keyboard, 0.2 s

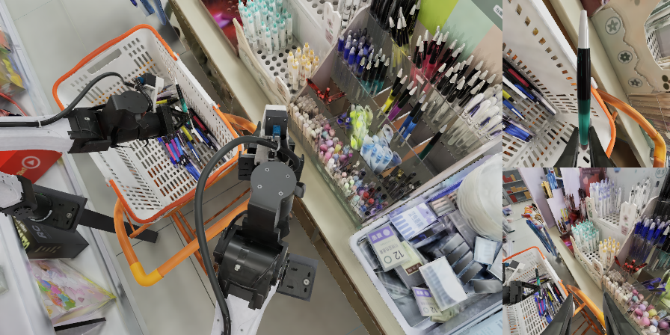R -35 581 246, 0 32 95, 99 13 -4, 29. L -260 812 382, 62 66 44, 76 -63 -13, 10. Camera 900, -11 95 29, 99 11 0

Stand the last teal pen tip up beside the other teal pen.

R> a16 f8 w15 i1 q3 L> d16 r30 s5 i10 e12 l3 x7
